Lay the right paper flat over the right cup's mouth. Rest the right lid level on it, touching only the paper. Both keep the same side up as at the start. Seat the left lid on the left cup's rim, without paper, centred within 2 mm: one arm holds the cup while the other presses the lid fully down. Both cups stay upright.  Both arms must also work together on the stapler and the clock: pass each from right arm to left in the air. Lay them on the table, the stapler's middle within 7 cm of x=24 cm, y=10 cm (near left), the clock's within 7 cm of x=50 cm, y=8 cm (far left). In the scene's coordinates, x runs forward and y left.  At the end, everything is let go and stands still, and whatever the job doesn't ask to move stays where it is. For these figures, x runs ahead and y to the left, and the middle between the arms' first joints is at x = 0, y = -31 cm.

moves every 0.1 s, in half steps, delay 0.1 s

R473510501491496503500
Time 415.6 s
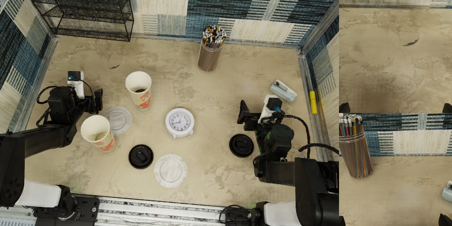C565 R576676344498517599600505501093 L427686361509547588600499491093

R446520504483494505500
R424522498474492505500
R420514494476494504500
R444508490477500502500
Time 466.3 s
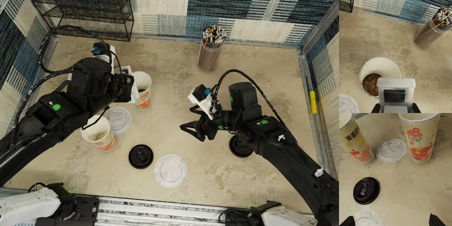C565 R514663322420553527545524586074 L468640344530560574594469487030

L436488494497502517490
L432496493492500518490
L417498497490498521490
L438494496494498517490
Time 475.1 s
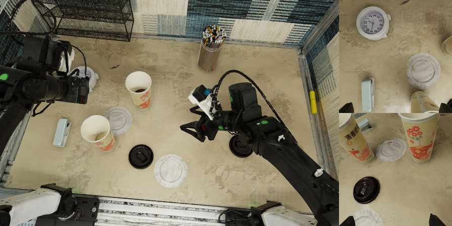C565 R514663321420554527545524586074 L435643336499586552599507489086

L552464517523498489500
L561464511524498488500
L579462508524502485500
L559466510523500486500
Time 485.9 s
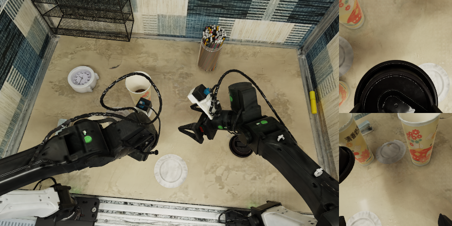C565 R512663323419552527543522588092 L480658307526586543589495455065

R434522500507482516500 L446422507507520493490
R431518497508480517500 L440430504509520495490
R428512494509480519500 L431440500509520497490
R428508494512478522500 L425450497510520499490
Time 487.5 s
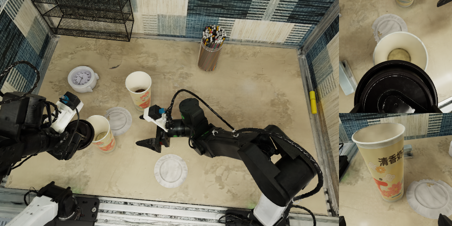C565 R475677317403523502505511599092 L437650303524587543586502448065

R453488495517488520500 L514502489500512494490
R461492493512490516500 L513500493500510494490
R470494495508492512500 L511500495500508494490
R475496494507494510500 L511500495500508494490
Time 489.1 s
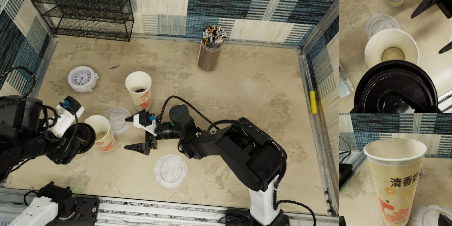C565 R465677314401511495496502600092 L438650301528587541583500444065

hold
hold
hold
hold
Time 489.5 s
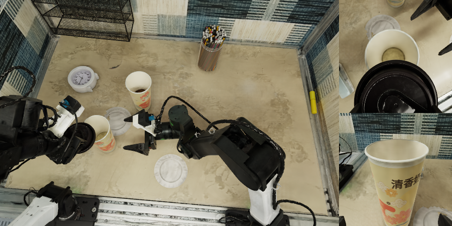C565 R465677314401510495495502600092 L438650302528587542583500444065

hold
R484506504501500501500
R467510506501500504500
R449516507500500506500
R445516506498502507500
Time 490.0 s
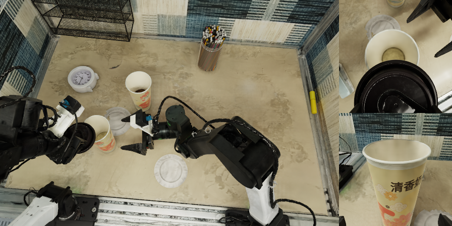C565 R460679313401509492492501600092 L438650302528587542583500444065

R457508507498504507500
R466504511500506508500
R471500511501508507500
R473500512501508507500
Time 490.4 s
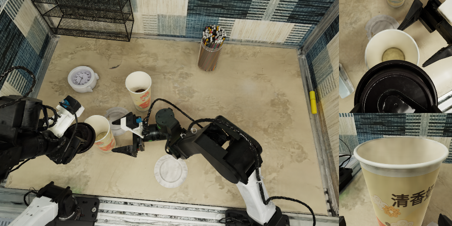C565 R454681313401505491491502600092 L438650302528587542583500444065

R476502509501508504500
R484500510501508504500
R488502511500508503500
R488502511500506503500
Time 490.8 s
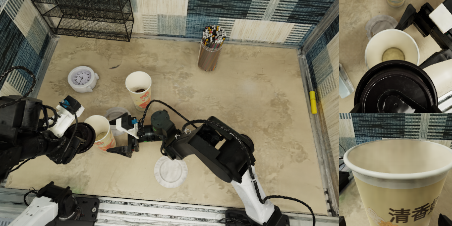C565 R450681313400503492492501600092 L438650302528587542583500444065

R484502510500506503500
R483504508500506503500
R486504508500506503500
R493504510
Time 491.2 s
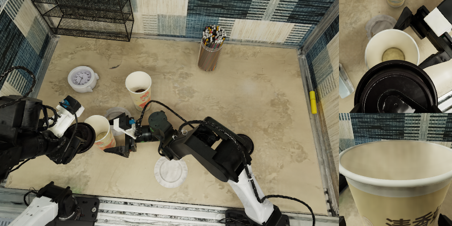C565 R448682313400502492492501600092 L438650302528587542583500444065

R497502511500506500500
R500498511500506500500
R500498511
R501500510
R501500510
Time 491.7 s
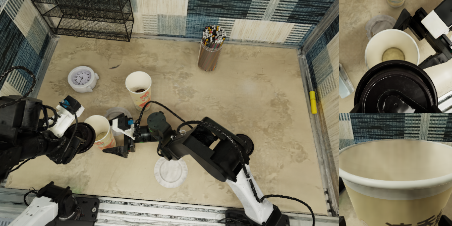C565 R447682313400502492492501600092 L438650302528587542583500444065

R500500508
R501500507
R501500504
hold
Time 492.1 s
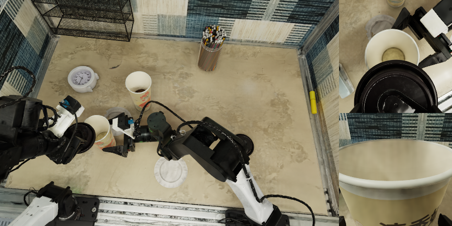C565 R447682314400502494494501600092 L438650302528587542583500444065

hold
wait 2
R501500501500500500495
R501500501500500500495
R500500500500500500494
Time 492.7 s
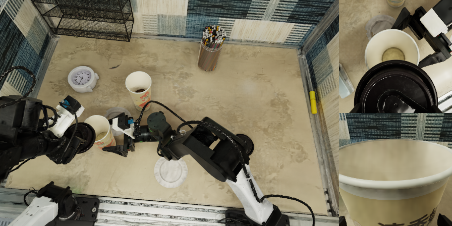C565 R447682314400502494494501600088 L438650302528587542583500444065

R501500501500500500494
R500500500500500500494
R500500500500500500494
R500500500500500500494
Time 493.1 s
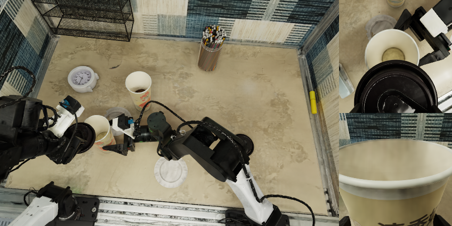C565 R447682314400502494494501600080 L438650302528587542583500444065

R500500500500500500494
R500500500500500500494
R500500500500500500494
R500500500500500500494
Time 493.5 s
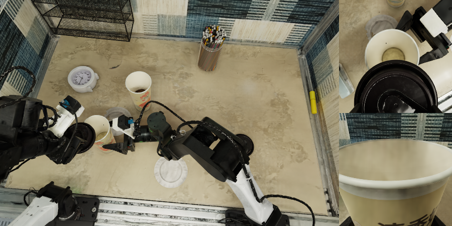C565 R447682314400502495495501600072 L438650302528587542583500444065

R501500499500500500494
R501500499500500500495
R501500499500500500495
R501500499500500500507
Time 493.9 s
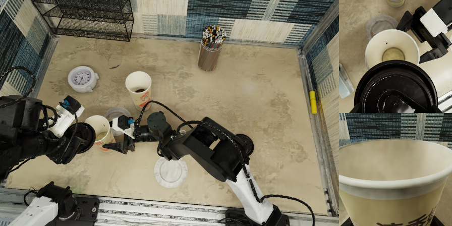C565 R447682314400502495495501600072 L438650302528587542583500444065

hold
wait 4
L505506511
L512510524
L520518539
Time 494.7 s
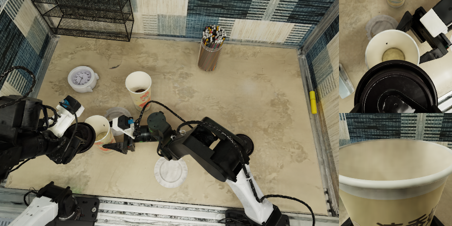C565 R447682314400502495495501600072 L439650302528586542583500444065

L523526550
L524526551
L521522549
L516512534
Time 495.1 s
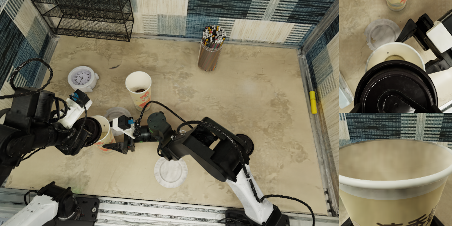C565 R447682314400501495495501600072 L442654309528588540582500443065

L514514526
L512514522
L510516516
L507518513
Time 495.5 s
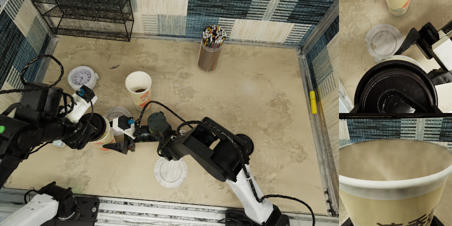C565 R447682314400501495495501600072 L443656313528587540582500443065

L507520510
L507518507
L506518506
L504516504
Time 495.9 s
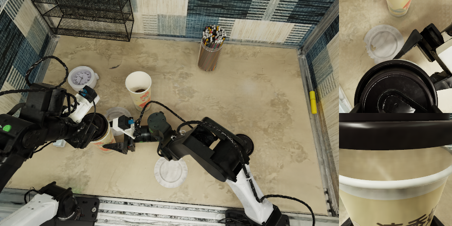C565 R447682314400501495495501600072 L444658313528587541583500443065

L503516503
L503516503
L503512503
L501508501
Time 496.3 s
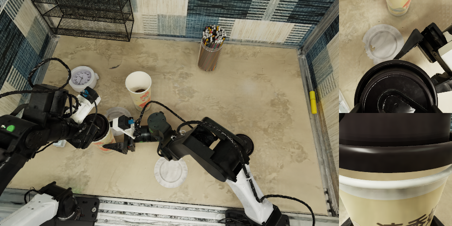C565 R447682314400501495495501600072 L444660314528587541582500443065

L501508499
L501508499
L500510500
L501508499
L500508500
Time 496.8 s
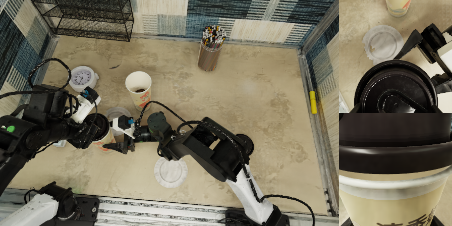C565 R447682314400501495495502600072 L445660313529587541582499443065

L500506503
hold
hold
hold
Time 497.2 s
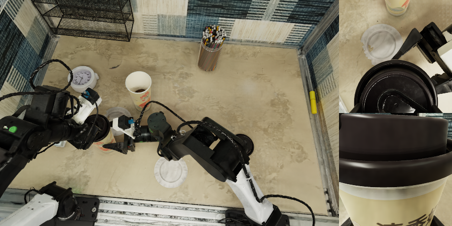C565 R447682314400501495495502600072 L445661313528587540583499444065

L499498501501500501520
L499498501501500501520
L499498501500500500515
hold
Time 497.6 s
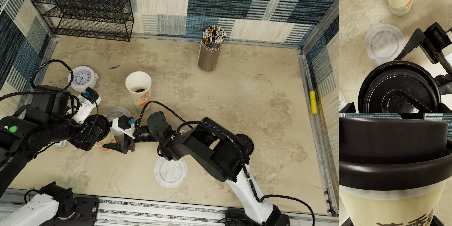C565 R447682314400501495495502600072 L444661314526587541583501444083

L503498497
L504498496
L504494496
L503494497
L503480497
L503468497
L503468497
L502480496
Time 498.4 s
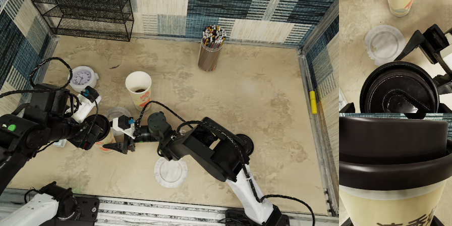C565 R447682314400501495495502600072 L444658315527587542583501444083

L502494493
L500498492
L502496493
L502496493
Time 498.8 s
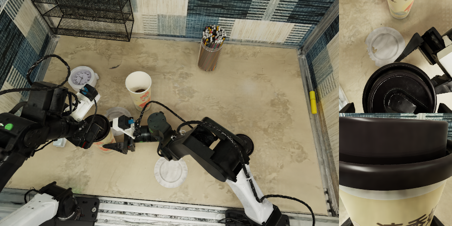C565 R447682314400502495495501600072 L444658314527587541583500444083

L502494496
L501496499
hold
hold
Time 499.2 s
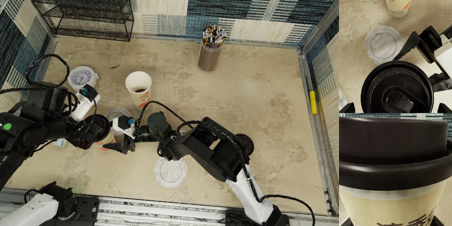C565 R447682314400502495495501600072 L444657314528587540583500444083

hold
L501498504501500501460
L503496506501500501460
L503496509501500501460
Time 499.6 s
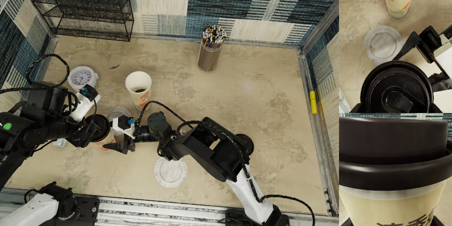C565 R447682314400502495495501600072 L445657314528587540583499444044

L503494509501500501460
L503496509501500501465
L505496509501500501486
L504496507
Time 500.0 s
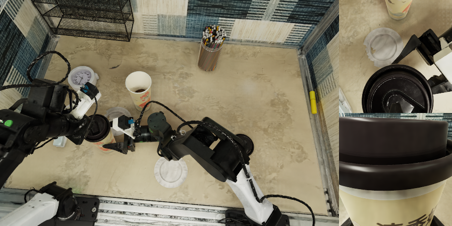C565 R447682314400502495495501600072 L445657315528587540582499443000

L503496509
L500508506
L498520504
L498530504
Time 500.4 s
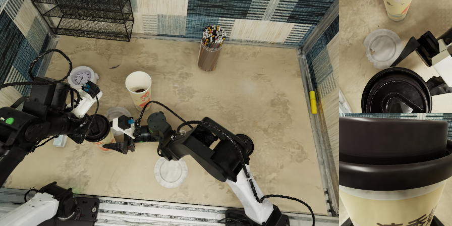C565 R447682314400502495495501600072 L446656316528587540582499443000

L497538503
L493540493496498504500
L489540486490496507500
L485546476484496510500
